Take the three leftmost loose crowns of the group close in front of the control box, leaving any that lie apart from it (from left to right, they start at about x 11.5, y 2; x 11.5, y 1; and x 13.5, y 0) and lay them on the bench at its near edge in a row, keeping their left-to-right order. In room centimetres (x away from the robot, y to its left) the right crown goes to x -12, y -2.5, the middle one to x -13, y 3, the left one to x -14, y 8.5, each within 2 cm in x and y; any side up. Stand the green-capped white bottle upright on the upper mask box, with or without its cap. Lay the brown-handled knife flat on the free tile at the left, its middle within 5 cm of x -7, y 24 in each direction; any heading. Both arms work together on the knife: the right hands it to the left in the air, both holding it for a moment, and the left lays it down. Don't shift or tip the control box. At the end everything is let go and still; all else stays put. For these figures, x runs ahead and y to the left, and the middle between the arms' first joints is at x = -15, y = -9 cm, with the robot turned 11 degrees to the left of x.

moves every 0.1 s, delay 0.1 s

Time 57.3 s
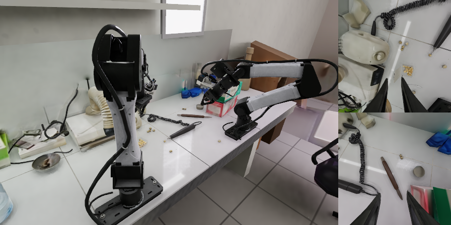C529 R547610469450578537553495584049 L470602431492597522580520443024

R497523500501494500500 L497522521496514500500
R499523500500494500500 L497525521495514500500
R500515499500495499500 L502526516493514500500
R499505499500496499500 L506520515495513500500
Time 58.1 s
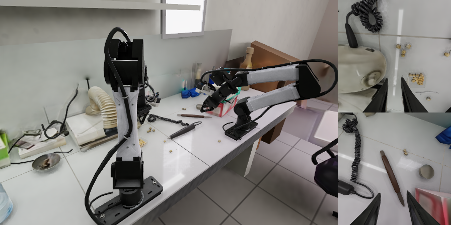C529 R547617469448578534548494587049 L470617438493599510566512425024

L512504507499506499500
L513505506499506499500
L513506505498506499500
L512506505498506499500
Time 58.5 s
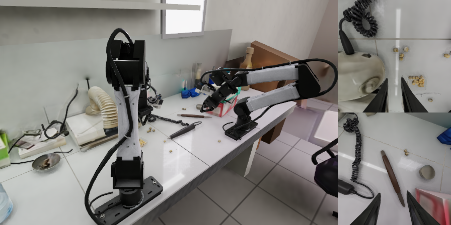C529 R547617469447578534548494588049 L473618438493599509562511422024

L512506505498505499500
L511505505498505499500
L508503505499504499500
L507501504
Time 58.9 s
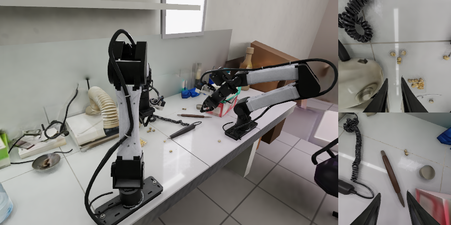C529 R547617469447578534548494588049 L475620439493600507559509420024

L506500504
L506500504
L505500504
L505500504
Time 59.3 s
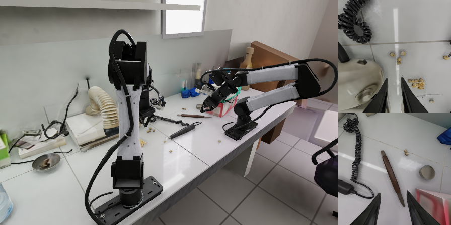C529 R547617469447578534548494588049 L475620439494600507559510420024

L505500503
L504501501
L502501501
hold
